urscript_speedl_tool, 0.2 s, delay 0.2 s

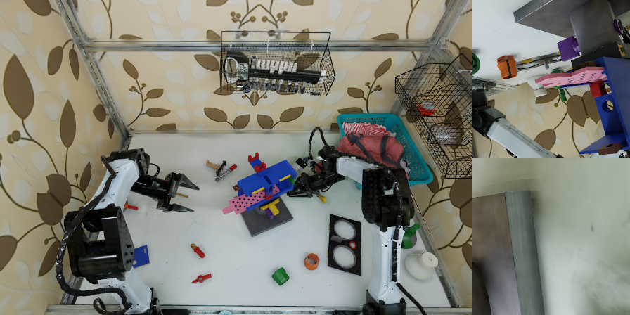R 189 869 534, -79 61 -5, 60 78 14, 14. L -141 707 417, 83 55 0, 18 -26 95, 64. Camera 893, -1 78 63, 100 2 0

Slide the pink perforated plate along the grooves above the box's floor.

speedl(in_tool([0.000, -0.005, -0.004, 0.00, 0.00, 0.00]), a=5) # right
rq_move(218) # right
speedl(in_tool([0.000, 0.000, 0.000, 0.00, 0.00, 0.00]), a=5) # left
rq_move(83) # left
